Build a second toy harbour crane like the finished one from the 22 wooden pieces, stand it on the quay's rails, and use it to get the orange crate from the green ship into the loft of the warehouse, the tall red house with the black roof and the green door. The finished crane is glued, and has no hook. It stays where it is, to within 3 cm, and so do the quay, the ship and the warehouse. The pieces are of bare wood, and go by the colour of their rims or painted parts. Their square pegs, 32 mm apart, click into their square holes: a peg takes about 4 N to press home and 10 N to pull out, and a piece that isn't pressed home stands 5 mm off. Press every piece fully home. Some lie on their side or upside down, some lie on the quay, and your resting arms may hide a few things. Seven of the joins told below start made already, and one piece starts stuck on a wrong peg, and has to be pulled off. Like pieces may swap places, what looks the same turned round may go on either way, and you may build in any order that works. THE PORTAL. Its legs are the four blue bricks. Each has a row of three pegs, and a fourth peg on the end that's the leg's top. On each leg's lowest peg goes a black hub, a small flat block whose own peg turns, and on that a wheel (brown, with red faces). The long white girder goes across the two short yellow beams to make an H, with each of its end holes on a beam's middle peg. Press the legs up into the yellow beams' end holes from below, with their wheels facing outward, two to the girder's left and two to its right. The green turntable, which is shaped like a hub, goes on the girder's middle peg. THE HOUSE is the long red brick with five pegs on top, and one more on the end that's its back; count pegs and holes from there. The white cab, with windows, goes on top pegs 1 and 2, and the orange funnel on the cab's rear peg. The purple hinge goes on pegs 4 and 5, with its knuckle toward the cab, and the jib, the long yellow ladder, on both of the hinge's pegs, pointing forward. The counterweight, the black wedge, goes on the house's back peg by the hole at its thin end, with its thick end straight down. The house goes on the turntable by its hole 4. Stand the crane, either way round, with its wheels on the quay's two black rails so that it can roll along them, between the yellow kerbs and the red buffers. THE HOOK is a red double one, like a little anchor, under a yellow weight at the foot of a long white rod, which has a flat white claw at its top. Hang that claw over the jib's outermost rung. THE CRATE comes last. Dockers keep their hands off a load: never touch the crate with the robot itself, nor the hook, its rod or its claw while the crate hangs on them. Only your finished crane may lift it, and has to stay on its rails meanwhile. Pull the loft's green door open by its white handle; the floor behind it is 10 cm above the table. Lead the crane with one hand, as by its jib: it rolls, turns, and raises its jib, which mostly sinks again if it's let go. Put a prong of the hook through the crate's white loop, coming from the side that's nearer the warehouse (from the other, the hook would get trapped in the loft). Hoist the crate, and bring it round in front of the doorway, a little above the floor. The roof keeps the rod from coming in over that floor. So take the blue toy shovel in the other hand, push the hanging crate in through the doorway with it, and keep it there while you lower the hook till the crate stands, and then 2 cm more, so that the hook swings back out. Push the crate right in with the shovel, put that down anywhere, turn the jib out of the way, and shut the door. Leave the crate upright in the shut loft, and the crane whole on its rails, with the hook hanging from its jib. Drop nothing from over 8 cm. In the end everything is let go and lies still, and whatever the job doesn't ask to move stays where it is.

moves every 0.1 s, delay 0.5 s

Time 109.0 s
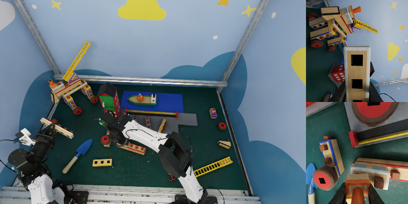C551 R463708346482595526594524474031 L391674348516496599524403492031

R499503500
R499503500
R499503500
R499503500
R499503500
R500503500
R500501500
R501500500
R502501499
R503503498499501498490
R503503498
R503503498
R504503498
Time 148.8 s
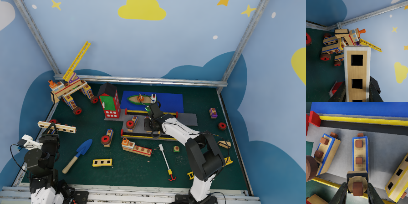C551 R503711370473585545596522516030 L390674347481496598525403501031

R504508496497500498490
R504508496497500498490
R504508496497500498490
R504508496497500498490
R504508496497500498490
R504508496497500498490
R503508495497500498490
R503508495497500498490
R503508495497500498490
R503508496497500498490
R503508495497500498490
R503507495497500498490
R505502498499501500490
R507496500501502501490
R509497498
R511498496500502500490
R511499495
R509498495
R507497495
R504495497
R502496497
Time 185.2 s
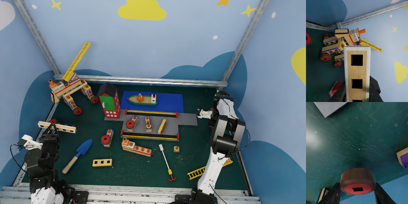C551 R602719376517599502550490586051 L390674347481496598525403501031

R463474504513529512490
R462474505513529512490
R462475505512529513490
R462475505511529514490
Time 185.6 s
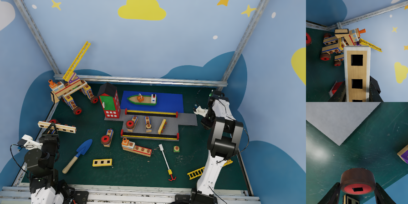C551 R592716376512599507573486567051 L390674347481496598525403501031

R462474505510529514490
R461475505510529514490
R460475504509529515490
R460475504508529515490
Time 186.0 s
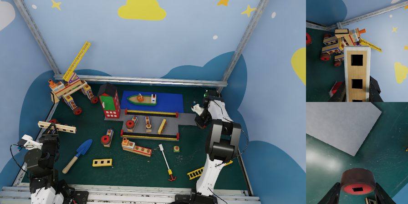C551 R582714374507599511588489546051 L390674347481496598525403501031

R461475504508529516490
R461475504507529516490
R461475503506529517490
R460475504505528517490
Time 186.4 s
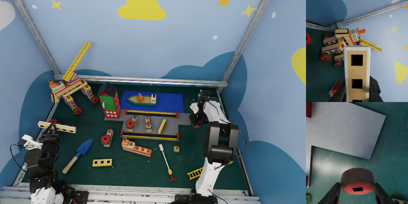C551 R572713374501599514598496521051 L390674347481496598525403501031

R460475504505528517490
R459475503504528517490
R459475503503528517490
R459475503502528518490
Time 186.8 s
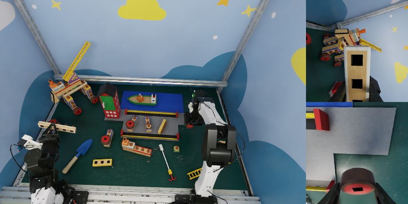C551 R562711373494598516600507496051 L390674347481496598525403501031

R460475503501528518490
R460476503500527518490
R459475503499527518490
R459475502499527518490
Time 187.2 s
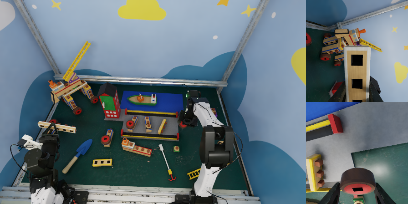C551 R551710372487598518594517471051 L390674347481496598525403501031

R459474503498527518490
R459474503497526518490
R459474503496526518490
R459474504496526518490
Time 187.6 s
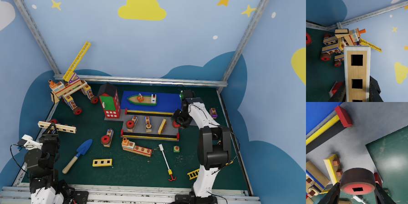C551 R542709372481597518583525451051 L390674347481496598525403501031

R458474505495525518490
R458475505494525517490
R458476506494525517490
R457477507493525517490
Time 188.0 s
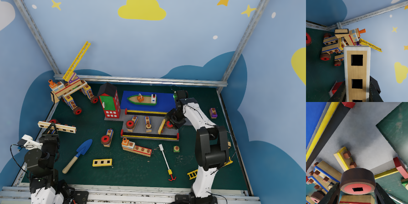C551 R531708371473595516563530428051 L390674347481496598525403501031

R458479508492524517490
R467480509494518514490
R470482509495516512490
R472483508496514511490
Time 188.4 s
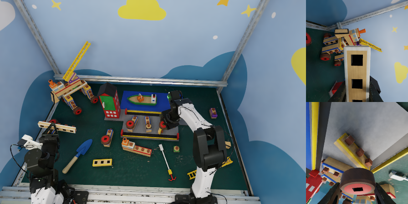C551 R521707369466593515541529413051 L390674347481496598525403501031

R472484507496513511490
R473483507497510510490
R478485508499507509490
R482487509501505508490
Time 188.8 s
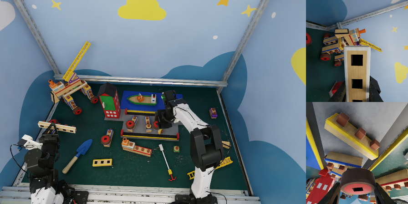C551 R512706369460591513520523405051 L390674347481496598525403501031

R484490508502504507490
R485492507502503507490
R485495505501502506490
R487496503501501505490
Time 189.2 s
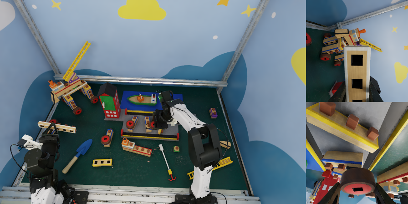C551 R508707369457590512508517402051 L390674347481496598525403501031

R488495501501501505490
R489493501501501504490
R489492501501500504490
R490492501501500504490
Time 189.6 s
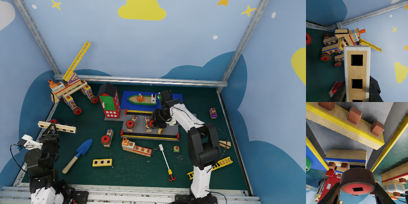C551 R506707371455588514503517401051 L390674347481496598525403501031

R490492501501500504490
R490492501501500503490
R490492501501500503490
R490492501501500503490
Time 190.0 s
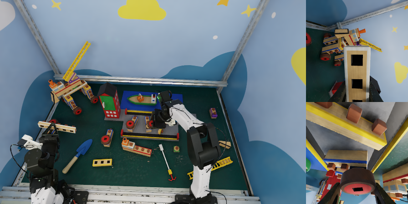C551 R505708371455588514502516401051 L390674347481496598525403501031

R490492501501500504490
R490492501502500503490
R491493501502500503490
R492493502502500503490
R493493502502500502490
R494493502
R494493502
R494493502
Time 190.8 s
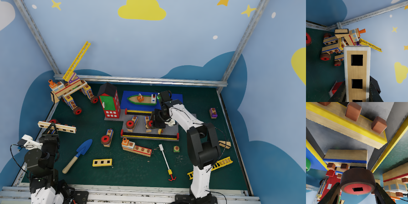C551 R505707371454588514502516401051 L390674347481496598525403501031

R494493502
R494494502
R496494502
R498495502
R500495503
R501495503
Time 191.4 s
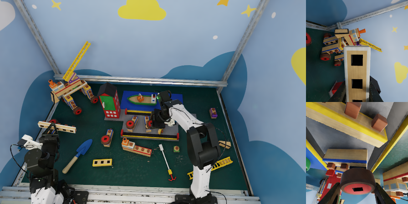C551 R504707371454588514501516401051 L390674347481496598525403501031

R501495503
R501495503
R501495503
R501495503
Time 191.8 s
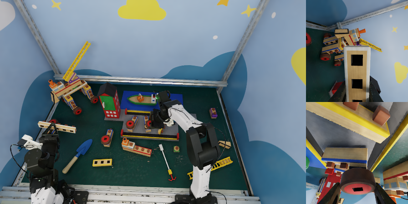C551 R503707371452587514502516401051 L390674347481496598525403501031

R501495503
R501495503
R501495503
R495488500503499501490
R490481496505497502490
R491481497505497502490
R492483497504498503490
R498489500502499502490
R502495500
R501496500
R500496499
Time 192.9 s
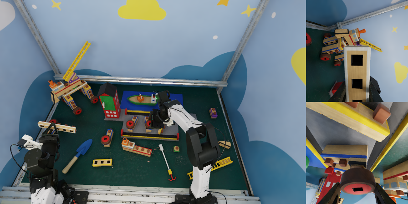C551 R502706370452587514503517402051 L390674347481496598525403501031

R500496499
R500496499
R500496499
R500496499
R500496499
R500496499
R500496499
R500496499
R500497499
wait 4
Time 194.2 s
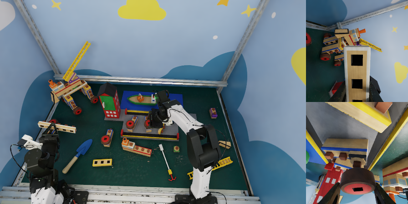C551 R501704370452586515504519402051 L390674347481496598525403501031

hold
R500502499
R500502499
R501502499
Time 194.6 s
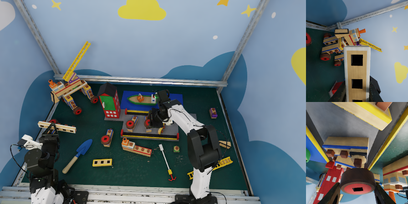C551 R501703370451586516504520402051 L390674347481496598525403501031

R501502499
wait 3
R502503502499502499490
R504505504
R505507506498503499490
R506508507498503499490
R504509506498502499490
R502509504498502499490
R500508503
R498509500498500499490
R496509497497499499490
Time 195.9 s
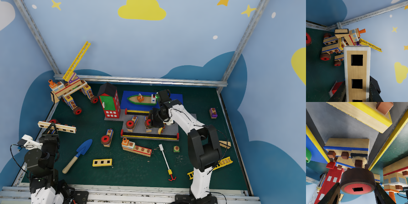C551 R502703371451585516503520402051 L390674347481496598525403501031

R496509497497499499490
R496509497497499499490
R497509497497500498490
R497509498497500498490
R498509498497500498490
R498509498497500498490
R498508498497500498490
R498508498497500499490
R498509498497500498490
R498509498497500498490
R498508498497500499490
R498508498497500499490
R498509498497500498490
R498509498497500498490
R495509498497499499490
R493510498497499499490
R490511498497498499490
R491511499497498499490
R493509500
R495506502
R499503502499500499490
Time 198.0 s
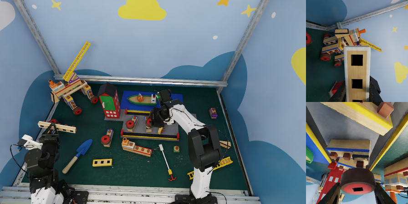C551 R502703371451585516502520402051 L390674347481496598525403501031

R501502502499501499490
R502502502
R501502501
R500502501
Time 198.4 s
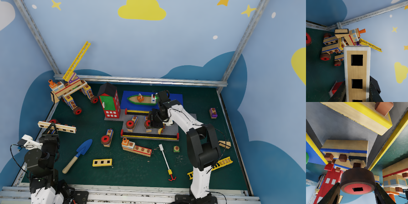C551 R501705370451586514504518402051 L390674347481496598525403501031

R500502500
R500502500
R500502500
R500502500
R500502501
R500502501
R500502500
R500502501
R500502501
R500502501
R500502501
R501502504
R502502506500502499490
R503502509
R503502508
R503502508
R502502504
R500501500
R500500499500500500490
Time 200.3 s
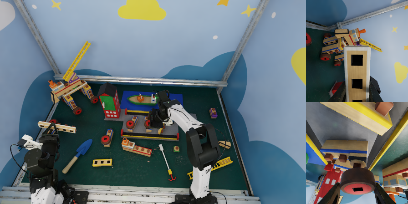C551 R501705370451586514504518402051 L390674347481496598525403501031

hold
hold
hold
hold
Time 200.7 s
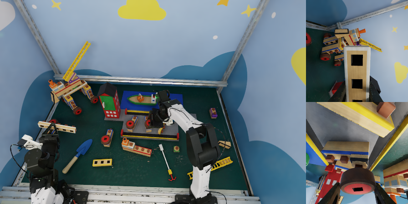C551 R501706371451586514503518402051 L390674347481496598525403501031

R500503499
R500506500499500499490
R500508500
R500510500498500499490
R500512500497500499490
R500511500
R500508500
R500505500
R500505500
R500505500
R500505500
R500505500
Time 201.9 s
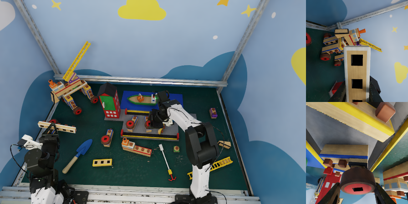C551 R501708371452587512503516401051 L390674347481496598525403501031

R500505500
R500504500
R500504500
R500504500
R500504500
R500504500
R500504500
R500504500
R499505500502502500490
R498507499504504501490
R499508499501504497490
R502509498497504491490
R501510498494503487490
R502511497492502484490
R504512495490502483490
R507512493489502482490
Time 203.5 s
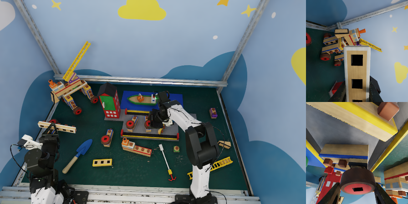C551 R501708371450586514502517401051 L390674347481496598525403501031

R507512492489501482490
R507512492489501481490
R509513491491501485490
R510515490493501488490
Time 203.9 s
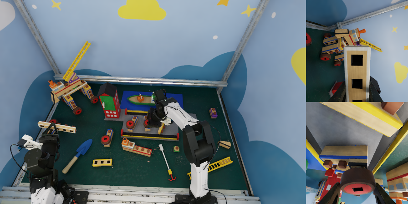C551 R499708373457589511502513401051 L390674347481496598525403501031

R513518487494502490490
R515523485492502489490
R518529481492502488490
R522534476493502487490
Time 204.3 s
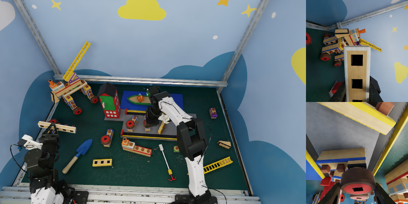C551 R499709373469595502503504400051 L390674347481496598525403501031

R522533478491502489490
R522533480488502491490
R520532483485501489490
R517532484483501488490
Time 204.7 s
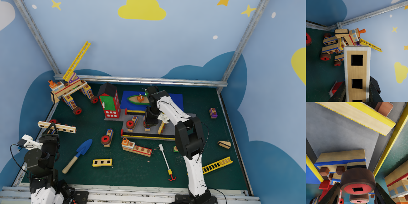C551 R499710373471596502503503400051 L390674347481496598525403501031

R512522486487501488490
R508512488492500488490
R506505490496500491490
R506498493498501494490
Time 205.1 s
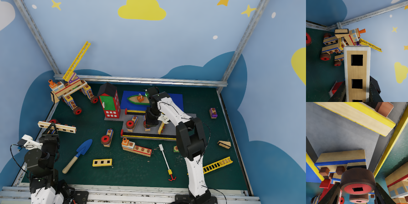C551 R499710373470595504503505400051 L390674347481496598525403501031

R507496493503501498490
R507495492507502501490
R507495492504502500490
R506496495499501498490
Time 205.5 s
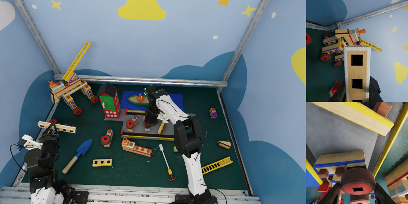C551 R499710374473596498503499400051 L390674347481496598525403501031

R505496496497501497490
R505496495497501497490
R505496494498501498490
R505496494
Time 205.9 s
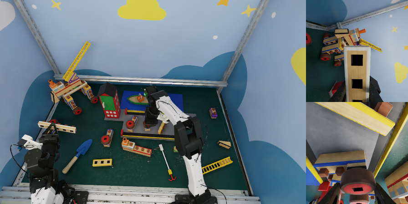C551 R499710373473596502503503400051 L390674347481496598525403501031

R504496494
R504496494
R504496494
R504496494
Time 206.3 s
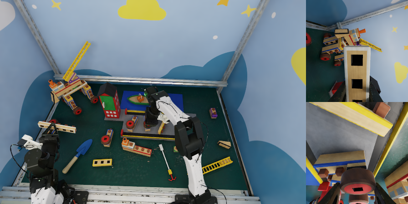C551 R499710373473596501503502400051 L390674347481496598525403501031

R504496494
R504496494
R504496496
R504496496
R504496496
R503496496
R503496496
R503496496
R502496498
R502496498
R502496498
R502496498
R502496498
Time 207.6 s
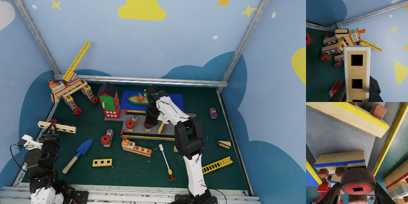C551 R499710372474597501503501400051 L390674347481496598525403501031

R502496498
R501496498
R501496498
R502496498
R502496498
R500498499499501499490
R498501500499502499490
R499501500499502500527
R498501502500502500527
R498501503501501501524
R497500503
R497500504
R497500504
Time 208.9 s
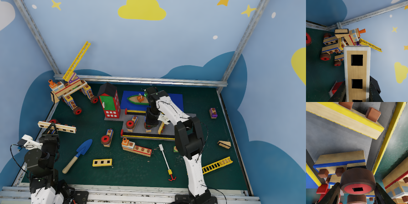C551 R500710372475597499502500400052 L390674347481496598525403501031

R499493503 L511498499501505500490
R500485503 L522496498502510499490
R502479503 L536493497503517498490
R502473504 L545495498503521497490
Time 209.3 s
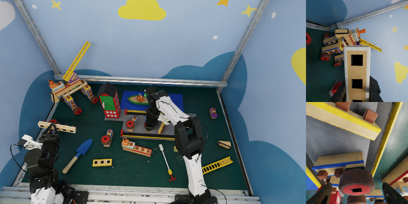C551 R500710371476597498501498400077 L390674347481496598525403501031

R502478504 L535500499501517496490
R506484500504495501500 L536501499500519496490
R509489497506491500500 L538500498500520496490
R508490498506491501500 L532501498500516497490
R512489494509486500484 L537498497501519497490
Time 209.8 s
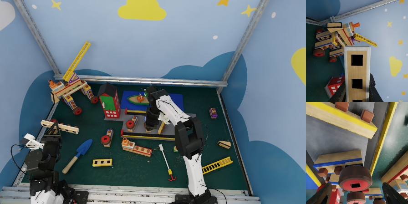C551 R500708371476597498501498400077 L396671346491492599525403494031

R515487493513482501484 L538497496502520496490
R513486495512485501492 L530497497501517497490
R513485498514482501500 L534495497502519497490
R513487499515479501500 L538495497502521497490
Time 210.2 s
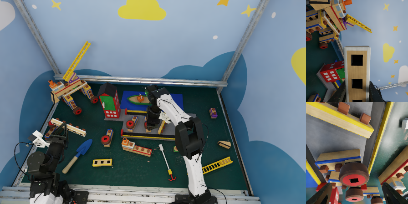C551 R502706370478597496504497400077 L407670346509489599521403488031

R518491493515476499500 L547492496503525496490
R519490492516474499500 L550490494504527496490
R519489494517473499500 L549487493505526496490
R519490495517473499500 L548485492506526495490
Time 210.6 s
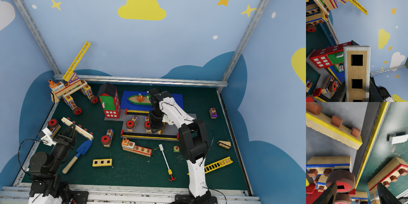C551 R506707364480598496515499401062 L417668345526488596517403483031

R512490501514480499500 L533484493506519496490
R512492501514480499500 L533481492507518496490
R513493500514478498500 L536476491508520495490
R511494499512482499500 L531477492507517496490
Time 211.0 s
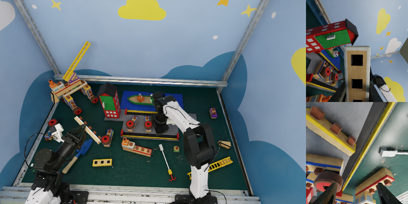C551 R512707359483599500537506407062 L431668344549488586509402481031

R512491499512481499500 L533478493506518496490
R513492499513479498500 L536474491508519495490
R512493499512482499500 L532474491508517495490
R513494498512481498500 L534476492507518495490
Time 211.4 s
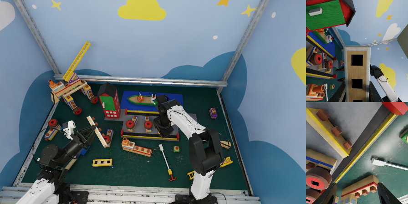C551 R517707355486599504555511417062 L443668343566486574503402479031

R514494499513480498500 L536478492506519496490
R512495500511483498500 L532476491507517496490
R513494499511482497500 L534477491507518496490
R513495499512480497500 L536479491506519495490
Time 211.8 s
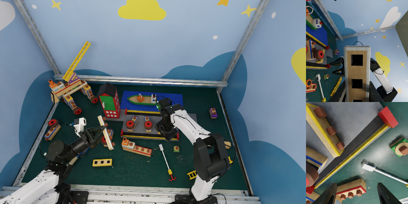C551 R522707351489599507569513429062 L455667342579484560497402479031

R512496498511482497500 L533483492504518496490
R514496497511480496500 L532483492504517497490
R515497498512478495500 L531482491504517497490
R519500495512475494500 L523485493503513497490
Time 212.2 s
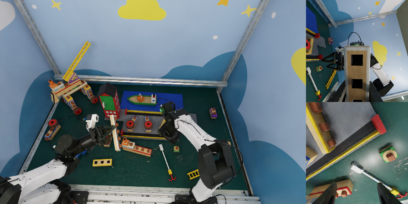C551 R527708347491599510580513441062 L466664341588482544491403478031

R520500494512474493500 L513492495501508498490
R519501496512474493500 L503496496501503499490
R516502499511476494500 L502496497
R514502502510479494500 L502497498
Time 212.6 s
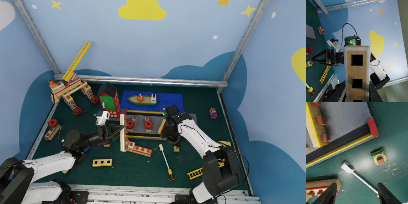C551 R530708344494599512588511454062 L475662340593480530486403479031

R509504506509484496500 L502497498
R504504509509489498500 L502497498
R502505511508492500500 L502497498
R501504511508494501500 L501497499
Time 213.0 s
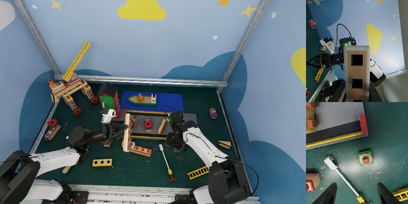C551 R538710338498599516597505478062 L480659338595477520482404477031

R501504512508495501500 L501497499
R500505511508495501500 L500497500
R499503511507496501500 L500498500
R499501510507497501500 L500498500
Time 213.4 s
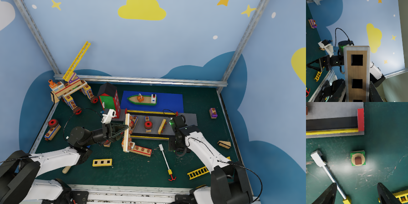C551 R542713336501598518600500492062 L481659338595477520482404477031

R499498511507498501500 L500498500
R499498509506498501500 L500498500
R498498509506498502500 L500498500
R498498508506498502500 L500498500
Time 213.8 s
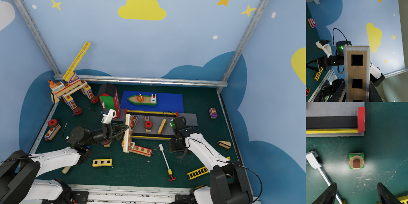C551 R542715336502598519600499495062 L481659338596477519482404477031

R498498508506498502500 L500498500
R498498508505499502500 L500498500
R498498508505499502500 L500498500
R498498508505499502500
